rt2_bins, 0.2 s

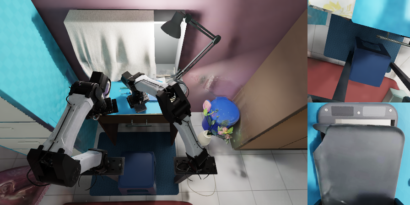R 341 62 31, 8 1 -100, 42 -91 2, 70. L 208 210 178, 18 6 -98, 26 -97 -1, 94. Camera -151 -13 856, 52 -1 -85, -1 -100 1

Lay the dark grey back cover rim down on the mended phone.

0 129 128 127 127 128 128 177 128 128 128 128 128 128 2
